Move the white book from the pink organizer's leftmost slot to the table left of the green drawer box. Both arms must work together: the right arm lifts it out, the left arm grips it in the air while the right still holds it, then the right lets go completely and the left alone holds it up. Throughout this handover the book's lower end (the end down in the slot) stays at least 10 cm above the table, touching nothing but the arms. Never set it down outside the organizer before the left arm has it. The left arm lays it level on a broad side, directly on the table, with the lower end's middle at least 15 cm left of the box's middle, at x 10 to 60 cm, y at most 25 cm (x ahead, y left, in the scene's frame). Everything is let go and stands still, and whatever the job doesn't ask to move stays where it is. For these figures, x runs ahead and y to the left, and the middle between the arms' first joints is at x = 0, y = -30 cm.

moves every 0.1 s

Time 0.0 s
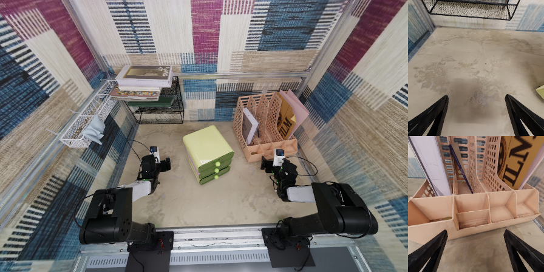C551 R596682355507533594600496495094 L434686356495553584600497507094

R499489501499499500500
R498479501497497500500
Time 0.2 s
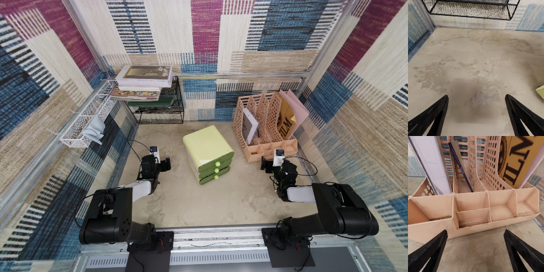C551 R596681355506534594600496495094 L434686356495553584600497507094

R491460510495493501500
R485448519492489502500
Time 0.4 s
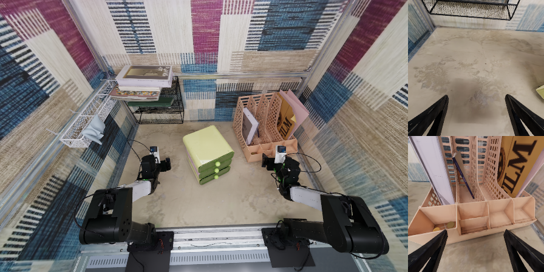C551 R595672357504532595600496497094 L434686356495553584600497507094

R478456525487487502500
R473473523481486502500
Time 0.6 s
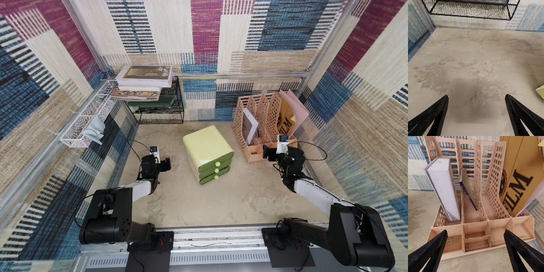C551 R593660364499532595600497503094 L434686356495553584600497507094

R471492520478486502500
R470501519478486501500
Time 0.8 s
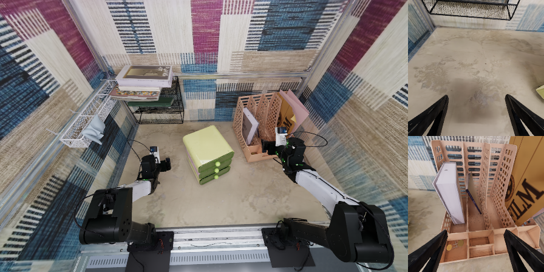C551 R589655368493539592600498509094 L434686356495553584600497507094

R471504518480487501500
R474501517484489501500
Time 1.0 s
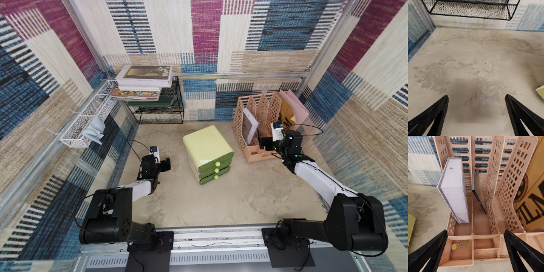C551 R586655372487547587599500515094 L434686356495553584600497507094

R479500511488491501500
R482499509491492501500
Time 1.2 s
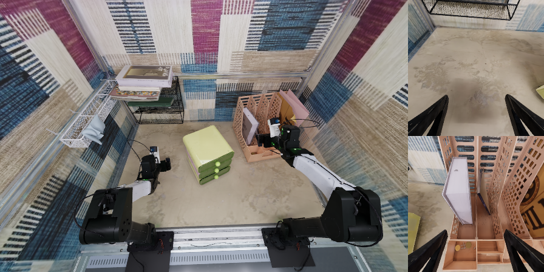C551 R583654375484551584598501518094 L434686356495553584600497507094

R485499508492493501500
R485497510494494501500
